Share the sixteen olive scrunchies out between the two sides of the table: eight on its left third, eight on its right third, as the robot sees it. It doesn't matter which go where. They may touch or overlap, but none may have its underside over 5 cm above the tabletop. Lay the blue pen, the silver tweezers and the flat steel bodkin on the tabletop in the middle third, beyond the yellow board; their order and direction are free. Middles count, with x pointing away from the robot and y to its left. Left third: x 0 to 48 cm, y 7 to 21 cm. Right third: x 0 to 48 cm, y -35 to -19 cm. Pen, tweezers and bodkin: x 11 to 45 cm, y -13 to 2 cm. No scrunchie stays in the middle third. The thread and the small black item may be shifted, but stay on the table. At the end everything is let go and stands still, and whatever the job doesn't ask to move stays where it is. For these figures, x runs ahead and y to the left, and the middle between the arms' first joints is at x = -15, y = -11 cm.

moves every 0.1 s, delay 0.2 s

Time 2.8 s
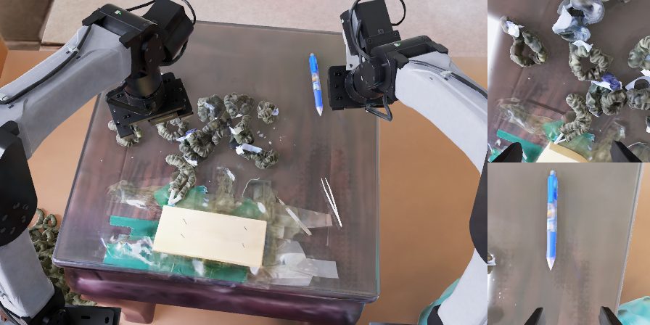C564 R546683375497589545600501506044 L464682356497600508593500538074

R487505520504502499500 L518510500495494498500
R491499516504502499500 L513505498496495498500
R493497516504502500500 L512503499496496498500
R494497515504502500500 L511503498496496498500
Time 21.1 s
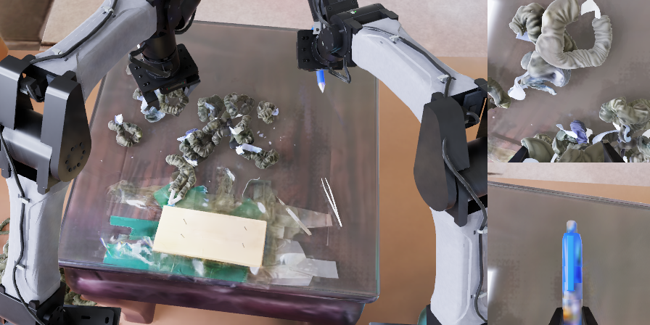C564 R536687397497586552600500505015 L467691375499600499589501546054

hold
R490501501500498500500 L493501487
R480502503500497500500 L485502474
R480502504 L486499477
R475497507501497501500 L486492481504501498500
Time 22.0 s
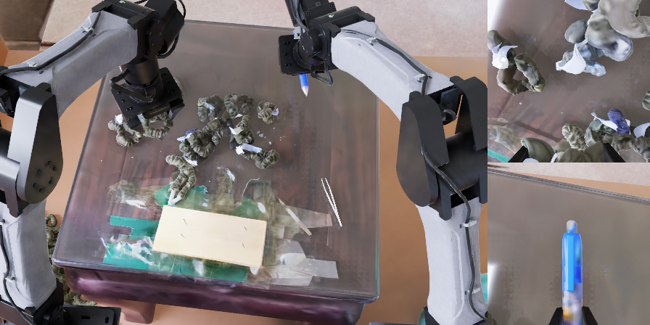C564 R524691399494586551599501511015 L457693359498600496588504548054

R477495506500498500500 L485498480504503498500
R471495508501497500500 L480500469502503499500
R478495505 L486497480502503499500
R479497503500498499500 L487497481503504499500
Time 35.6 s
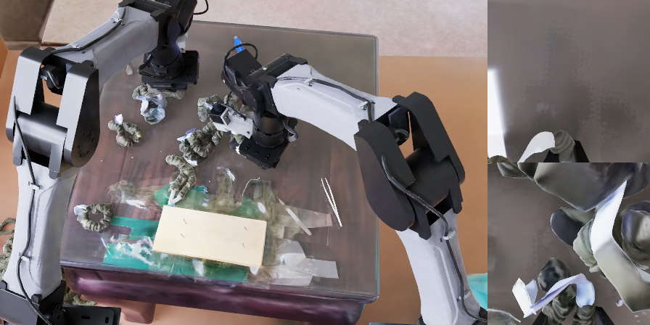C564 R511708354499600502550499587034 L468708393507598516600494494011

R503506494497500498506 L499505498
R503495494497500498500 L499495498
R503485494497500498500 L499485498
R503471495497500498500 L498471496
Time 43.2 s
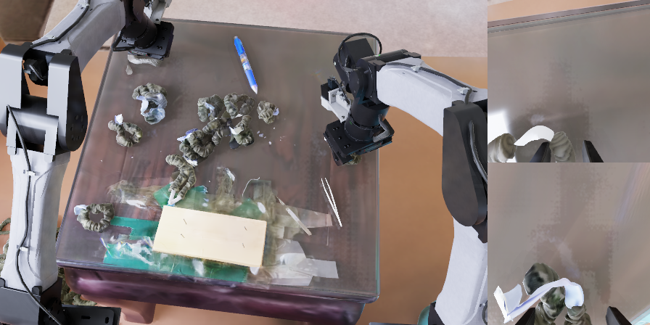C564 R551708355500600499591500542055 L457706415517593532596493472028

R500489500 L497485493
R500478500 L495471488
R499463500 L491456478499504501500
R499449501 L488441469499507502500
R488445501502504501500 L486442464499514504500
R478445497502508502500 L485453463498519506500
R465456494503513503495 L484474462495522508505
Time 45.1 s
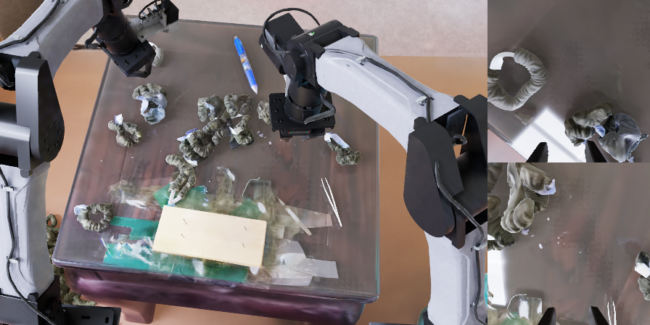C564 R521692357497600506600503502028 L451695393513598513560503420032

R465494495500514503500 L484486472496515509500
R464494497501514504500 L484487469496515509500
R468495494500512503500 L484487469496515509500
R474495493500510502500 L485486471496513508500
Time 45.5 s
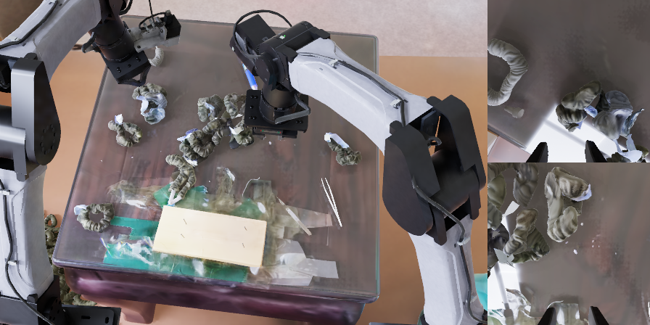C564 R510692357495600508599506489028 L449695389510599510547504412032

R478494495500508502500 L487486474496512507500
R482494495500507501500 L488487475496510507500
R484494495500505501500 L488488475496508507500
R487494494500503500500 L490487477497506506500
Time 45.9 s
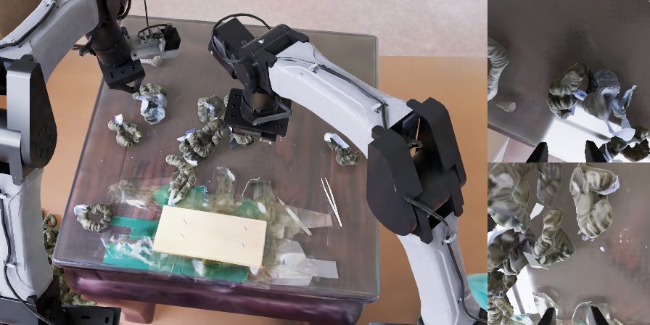C564 R504692357493599509597508479028 L447695386507600507534504406032

R488495494500502500500 L490486478497505505500
R488495494500502500500 L490486478497505505500
R486495495500503500500 L490486478497505505500
R487495495 L490487477497505505500
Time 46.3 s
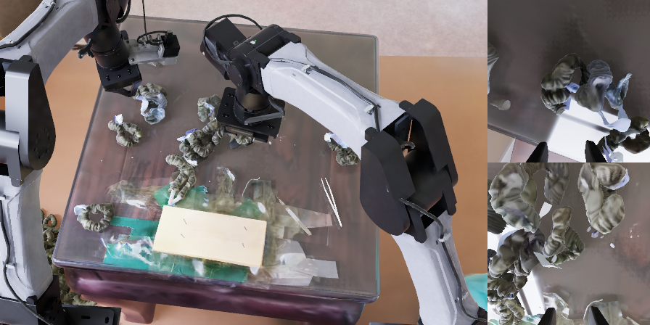C564 R502692357493599509597509476028 L446695385505600506530505405032

R490494495 L490487479497503505500
R494494494 L491487481497502505500
R495494494 L491487482497501504500
R495494495 L492487482497500504500
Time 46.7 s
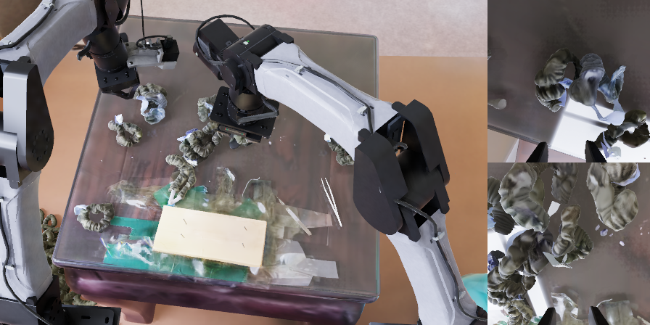C564 R500692357493599509596509473028 L445695384504600506526504404032

R495494495 L492486482497500504500
R496495496 L493488485498500503500
R498498497 L495492490
L497498494
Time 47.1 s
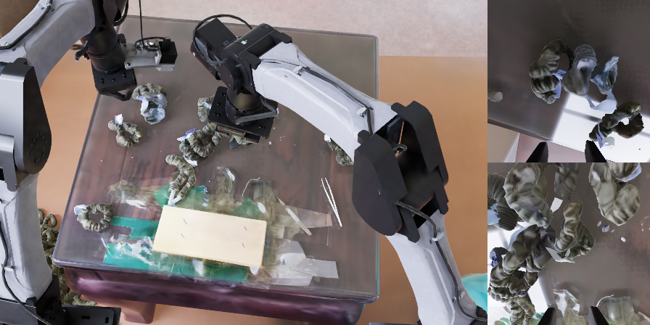C564 R498691356493599509596509474028 L443692381502600505525504403032

L499502497
L500503499
L500502500
L500502501
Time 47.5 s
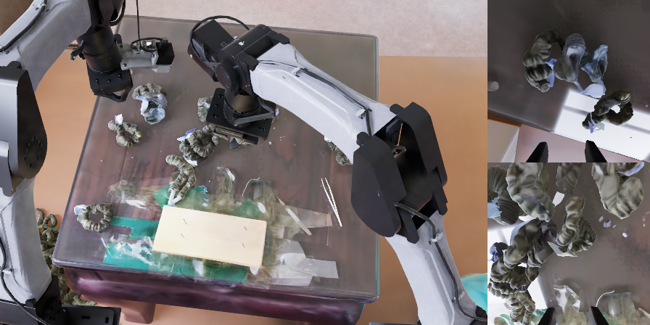C564 R498691356493599508596509474028 L443691379501600504525503403032

L500502501
L501501501
L501501501
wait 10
R503503514500504501500 L514504505500502500500
R505506528500508501500 L528507508499504500500
R507513537499511501500 L540512511499506501500
R514518540497513500500 L547517512498507501500
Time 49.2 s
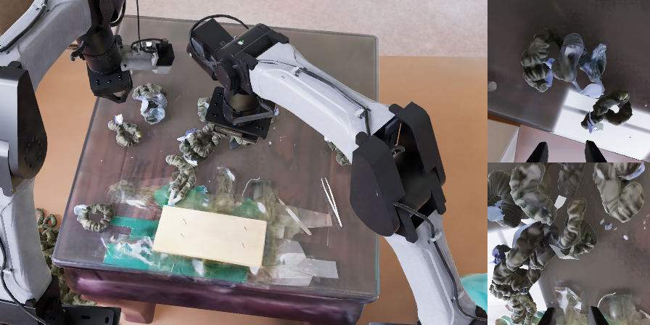C564 R497691359492599510596510473028 L444691379501600504524504403032

R516515526496511499500 L533516506497504501500
R511519511496507499500 L516522503497500501500
R505522499497503500500 L504526501497498501500
R502522498 L501528502498497501500
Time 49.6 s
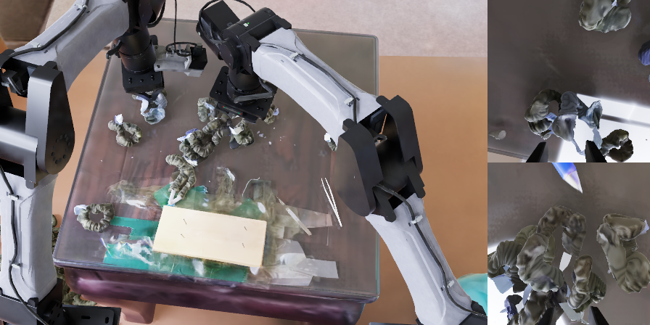C564 R500697370493599511592510462028 L458695382501600504513504401032

R501523497 L501530501498497501500
R498517501 L500528502498497501500
R497516502 L500525503499497501500
R498513501 L500520504499497501500
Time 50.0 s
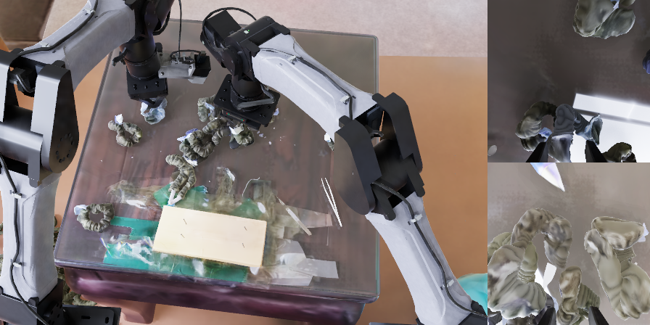C564 R501702369495599509592508462028 L458700382501600503513503401032

R499511499 L500516502498497501500
R500510498498500501495 L499513502498496501495
R500509497498500500495 L499512501498496501495
R501510497498500500491 L500511501499497501491
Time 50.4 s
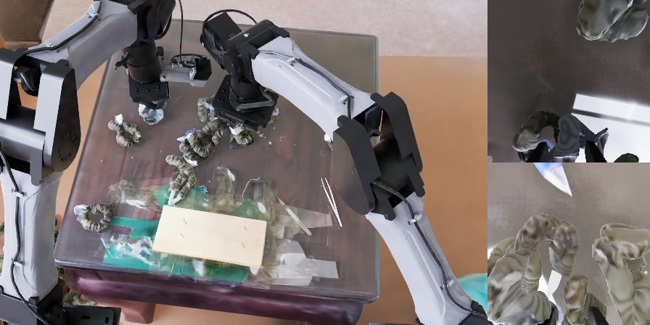C564 R500703370494599510592510462026 L458703382501600503513503401031

R501509497498500500491 L500511501499497501491
R500506497498500500491 L499509501499497501491
R499502499499500501492 L499506501499498501491
R499500499499500501493 L499503500499499501492
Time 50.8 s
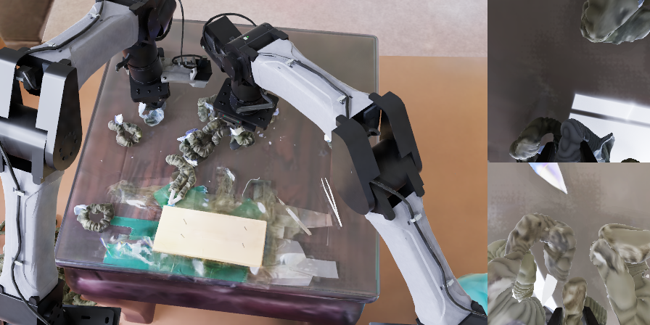C564 R501705370494599509592509462014 L458704382501600503516502401018

R499500499499500501495 L500500501500500500493
R501501497498500500495 L500499501500500500495
R501501498498500500495 L500499501500500500495
R501501498499500500495 L500499501500500500495
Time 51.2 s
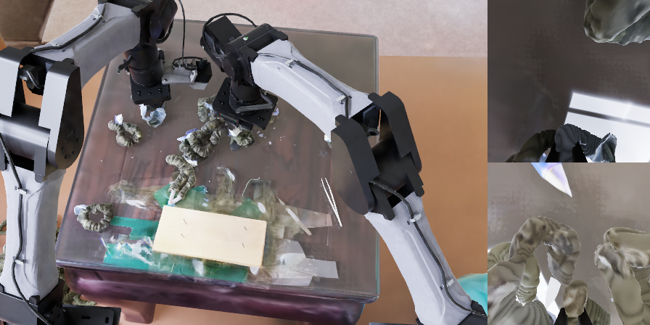C564 R500705370493599510592510462007 L458705382500600502517502401009

R501500498499500500495 L500499501500500500495
R501501498499500500506 L500500500500500500506
R501500498
R501500498
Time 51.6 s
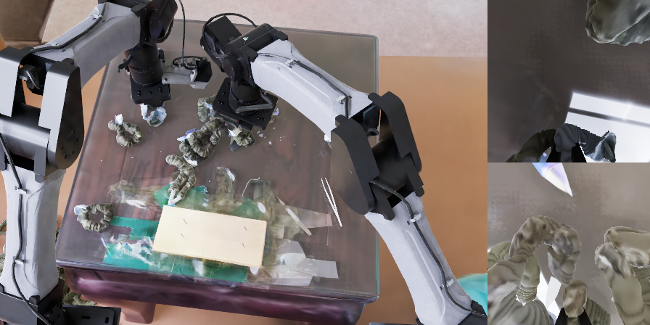C564 R500705370493599510592510462007 L458705382500600502517502401008

R501491498 L500491500
R502482498 L500482500
R503470498 L500470499
R502457501 L499461496
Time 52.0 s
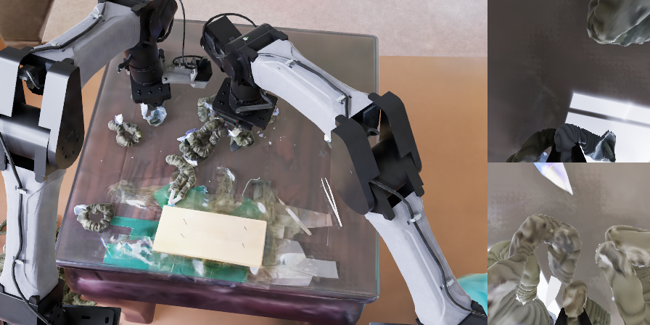C564 R500704369493599508592509462007 L458703384501600503517503401008

R503455503 L498461492
R505460501 L498464489
R508473497 L497472487497500501500
R508479498 L497477488
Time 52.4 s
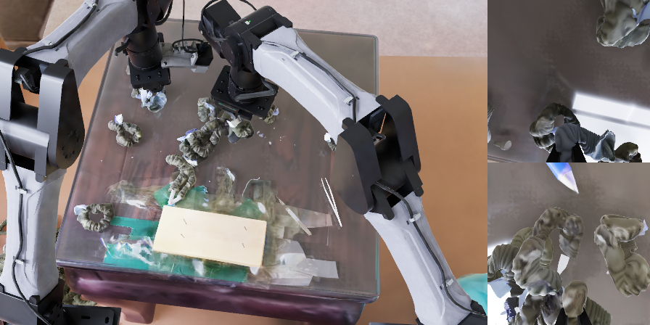C564 R500694370492599509592511462007 L459695385501600504517504401008

R506485501 L497483490
R503486504 L497485492
R501486506503500501500 L498485494
R501487506503500501500 L498485495
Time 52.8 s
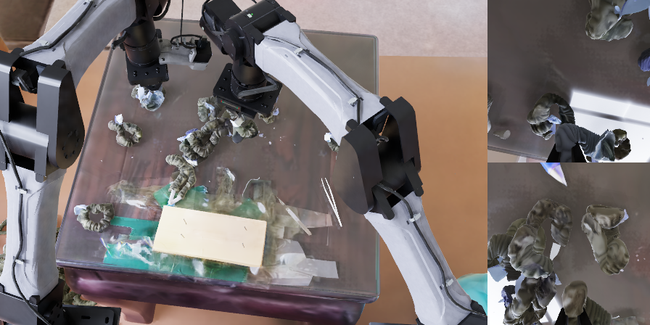C564 R501692368494600506592508461007 L458693383500600502517502401008

R501490506503500501500 L499485495
R501491506 L499486497
R501491506503500501500 L500487498
R500493504 L500487499
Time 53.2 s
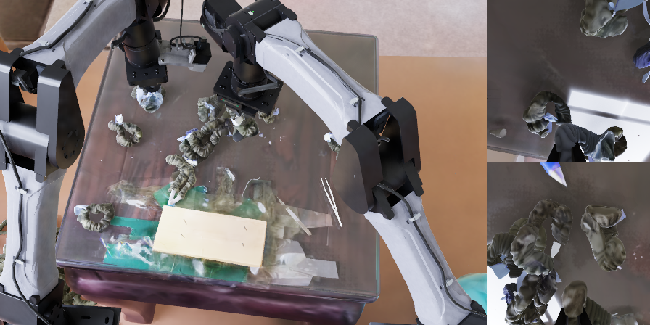C564 R502691368494600507592508461007 L458693382499600500517500401008

R500495502 L500490501
R500497501 L500495501
R500497501
R500497501 L500503500
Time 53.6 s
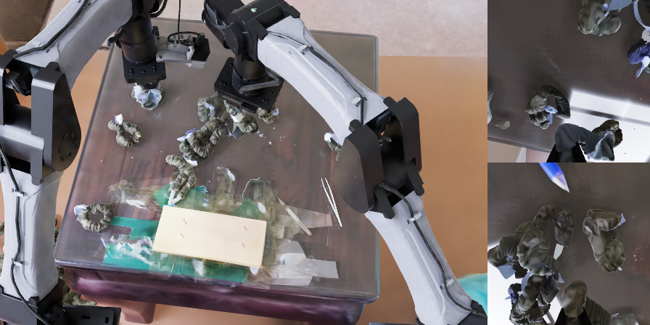C564 R501690369493599508592510461007 L458689382500600502517502401008

R500497501 L500503500
R500497501 L500503500
R500497501 L500503500
R500497501 L500503500
R500497501 L500502500
R500497501 L500503500
R500497501 L500502500
R500497501 L500502500
R500497501 L500502500
R500498500 L500502500
L500502500
L500502500
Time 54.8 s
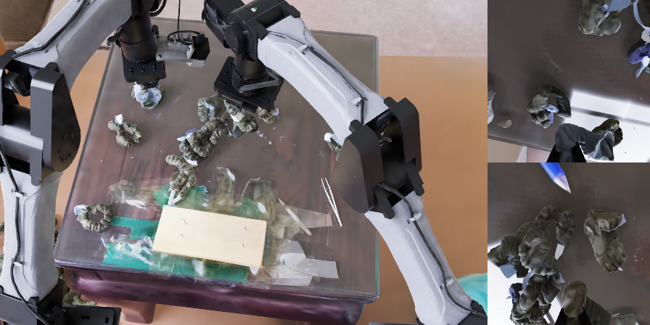C564 R501690369493599508592510461007 L458689382500600502517502401008

L500502500
R513499504500496500500 L494503487
R527499508500491500500 L488503474
R539499513501486500500 L483500464
R542496518502484502500 L484491468505502499500
R536494518503482504500 L485489474507502498500
R532496515502480504500 L483492475507502498500
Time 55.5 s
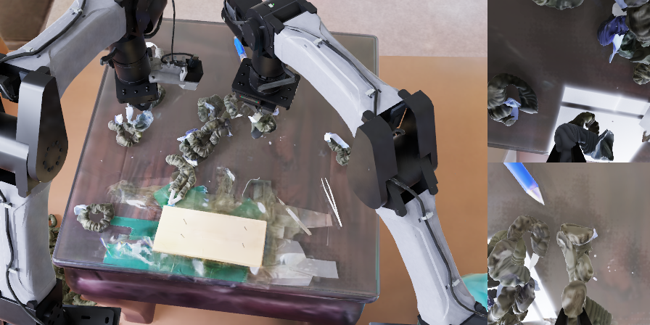C564 R514691371496600505595506469007 L453692369498600496517497402008

R531498513502479504500 L481497473505502498500
R530499511501479504500 L481498472504503498500
R531501512501479505500 L482501471505503498500
R531503512501479505500 L482504471505503498500
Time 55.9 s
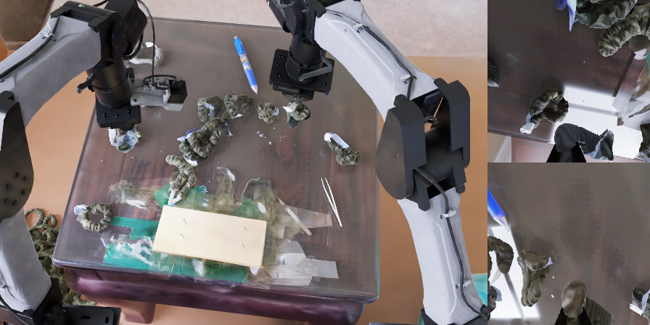C564 R528691376495600505599505485007 L446690357499600498518498402008

R527505511501480505500 L484506473504503499500
R514513507501484505500 L490513487504503499500
R502518503501488505500 L495518497504503499500
R493521500501491505500 L497521503504503499500
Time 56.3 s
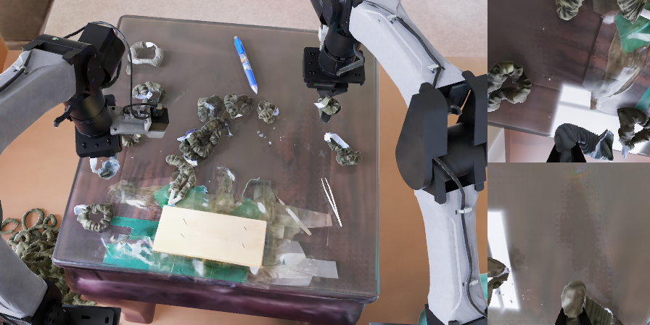C564 R541694379494600504600506502007 L441693346499600499518499402008

R490518501501494505500 L497519505504503499500
R491514503502496505500 L498516506504503499500
R491512503502498505500 L498514506503503499500
R491513501501498505500 L498514505502503499500
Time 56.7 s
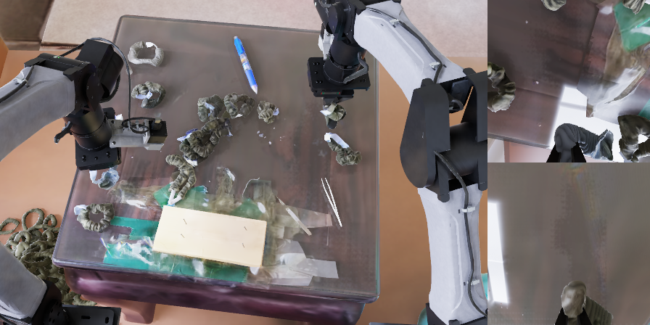C564 R541699379494600503600506507007 L440698346499600500517501401008

R491512500500499505500 L498514504
R491512500500499505500 L498515503
R491513499500499505500 L498516502
R491513498499499504500 L498515501
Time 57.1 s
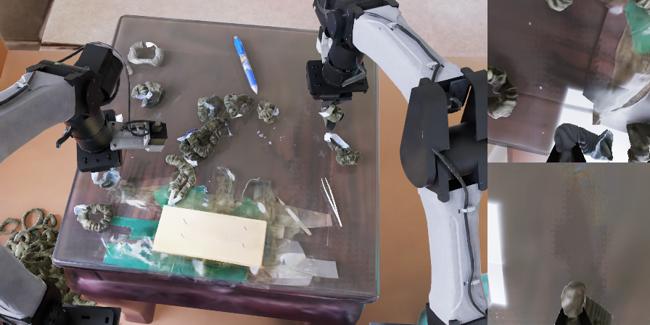C564 R541701380493600504599506508007 L440700347500600503517503401008

R491510498499499504518 L498512501499502500518
R491507499499500504518 L499510501499502500518
R491507498499500504511 L498508501499502500511
R491507498499500504500 L498508500
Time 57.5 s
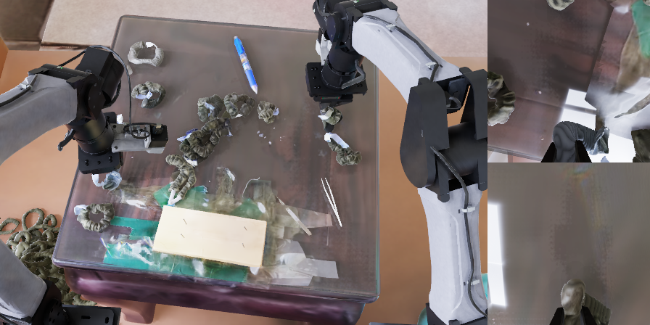C564 R541702380493600504599506508024 L440702347500600503516503401024

R492507498499500504500 L498508500
R493507497499500504500 L498508500
R495506497498500503500 L498507499
R496503498 L499504499
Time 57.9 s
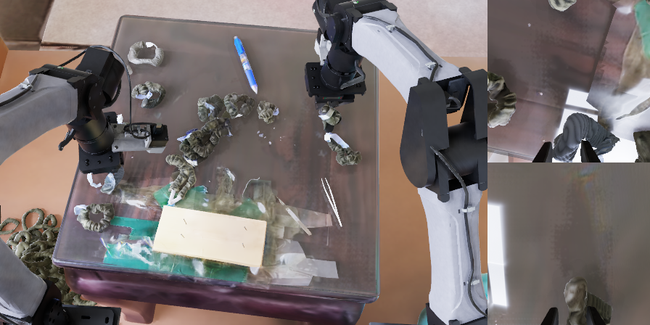C564 R539704380491599504599509508024 L440703347500600503516503401025

R498501500
hold
hold
hold
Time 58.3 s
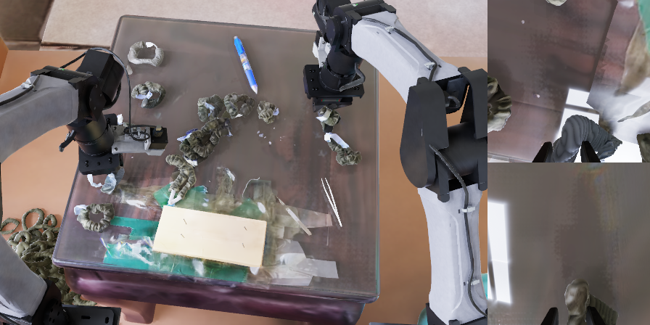C564 R539704379489599504599511508024 L440704347500600503514502401025

hold
R502485501 L500492499
R503469501 L500483499
R501458487500495499500 L502471499
R499456468499491497500 L504458500
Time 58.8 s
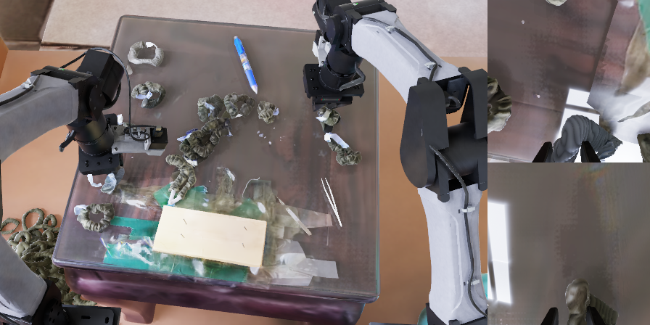C564 R538700381488599506599511509024 L440703347500600502515502401025

R498467451497488496513 L511458504501500499540
R495474445498485495513 L517463504501500499540
R492484446500484495507 L521471503499500500530
R495491462500487495500 L519479499498500500511
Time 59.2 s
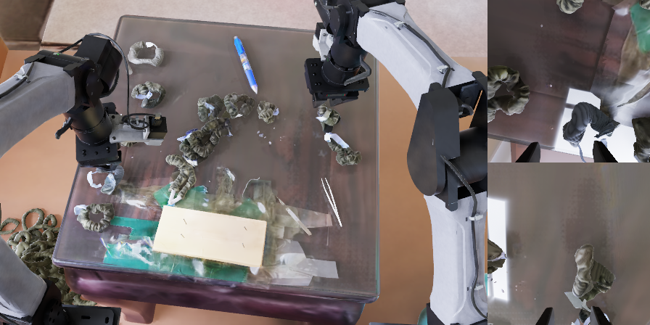C564 R536692369489599502598510518037 L442695350500600503514503401067

R497494467502488496500 L521486501498499500505
R497493468504487496500 L522494502496498501500
R496493459504486495500 L528496505496498501500
R495489472505488496500 L523495505
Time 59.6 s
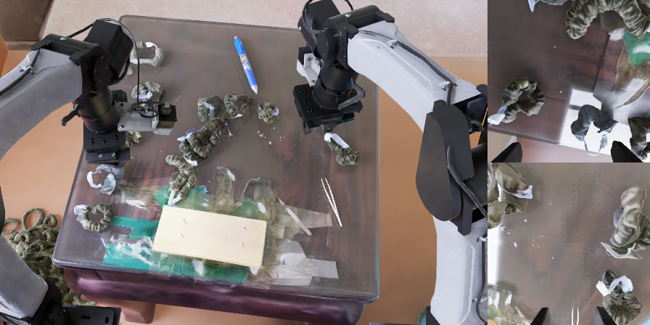C564 R533693357491600497596510527037 L446692352500600503512503401074

R495490474506488497500 L522494504
R498493471506487496500 L522493505498498501500
R499495461504486494500 L527494508
R498493471505488495500 L523494505
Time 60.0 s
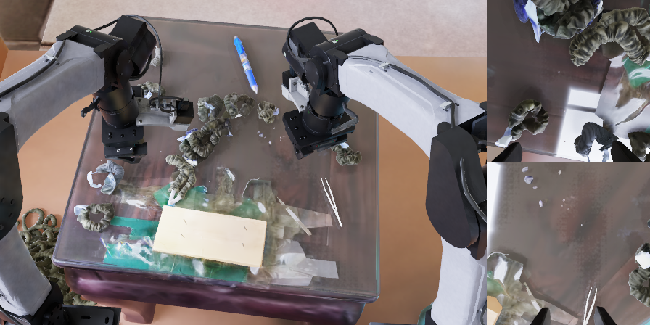C564 R529693346493600496592508538037 L453692354500600501512501401074

R498492475505489496500 L518494502
R501494477505490496500 L515494500
R502495476505490496500 L515494501
R501494478505491496500 L515494500
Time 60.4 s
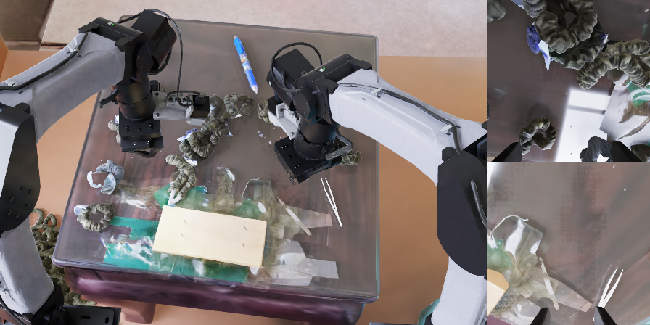C564 R526693335495600495586506550037 L459693357500600501511501401074

R502494483505492497500 L513494500498499501500
R504494490505494497500 L510494499
R505495492505495497500 L509494498
R505495493505495497500 L509494497
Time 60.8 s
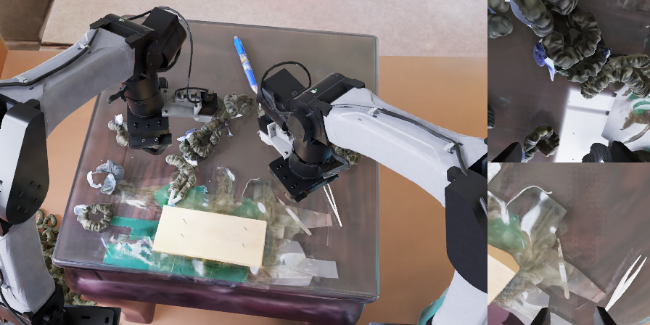C564 R524693329496600495583506555037 L462693359499600500511501401074

R505495492504495497500 L510494498
R505495492504496497500 L510494498
R505495492504496497500 L510494498
R506495491504496497500 L510494497
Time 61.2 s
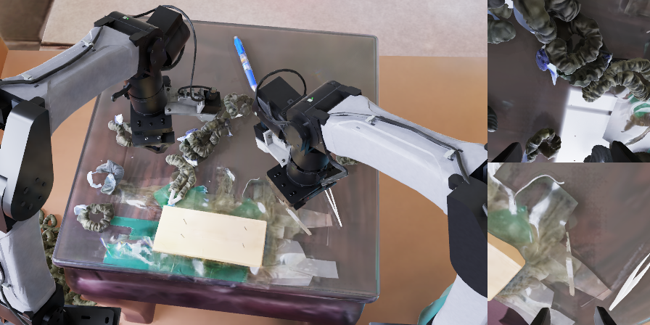C564 R523693327497600495582505558037 L463693359499600500511500401074

R506494494504496497500 L509494498
R507494497505497497500 L507494497
R508494499505498497500 L506494496
R508495500505498497500 L506494496
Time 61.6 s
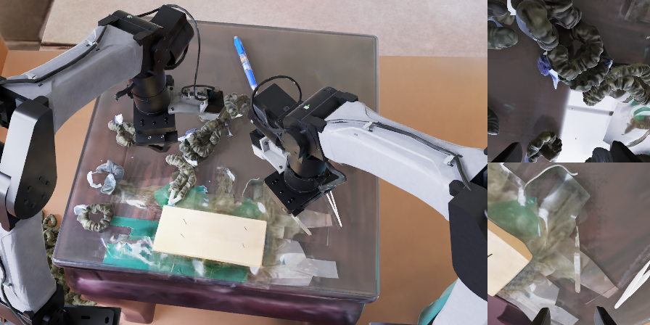C564 R522693324498600495580505560037 L464693359499600500511500401074

R508495500504499497500 L506494496
R508495500504499498500 L505495497
R506495500503499498500 L502497498
R505497500502499498500 L500499498
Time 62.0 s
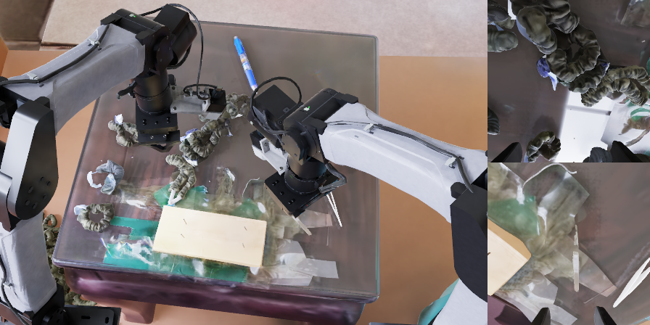C564 R523692324499600498580503560037 L465692359499600500512500401074

R503499500
R502501499
hold
hold
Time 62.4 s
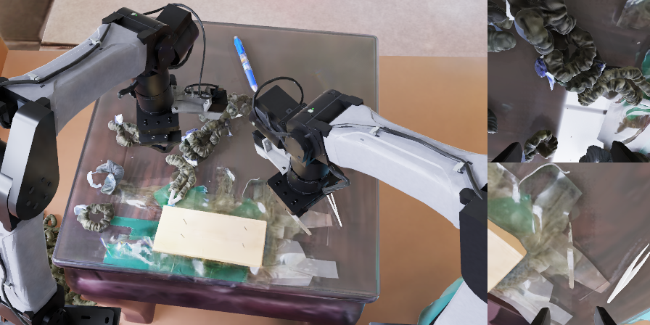C564 R524691325500600500579500561037 L465691358499600499513499401074

hold
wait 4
R499513500 L512503502503496498495
R497525501500499500500 L524505503505492496495
R496535502 L537509504508487493491
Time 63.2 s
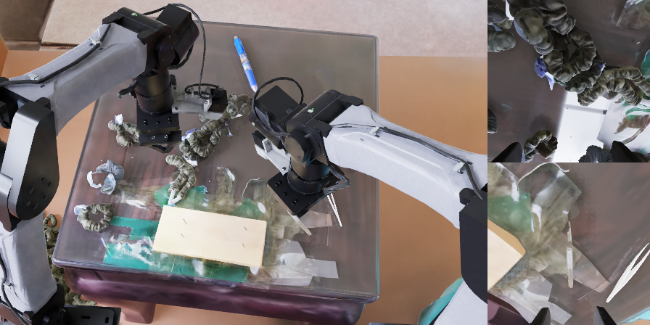C564 R525692324501600499579500561037 L466691358499600499514500401071

R493540505 L543514506510483491491
R491532508 L532514506508485492492
R491526509 L520521508506488493500
R491521509502500503500 L511528510505490494500
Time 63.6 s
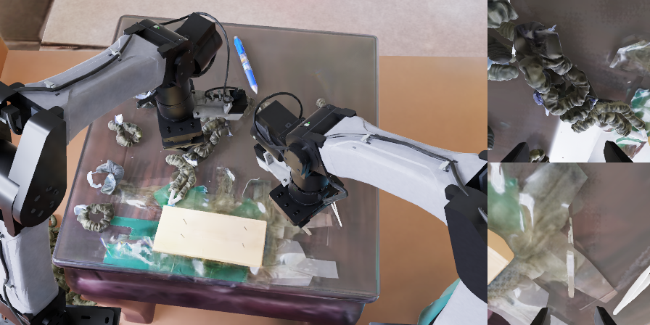C564 R525701322502600497579500562037 L477694357504600506524505403060

R493522507 L506530509503493496500
R494523505 L505526508502496497500
R495522505 L506519508503498496500
R495521505 L505515507503498496500
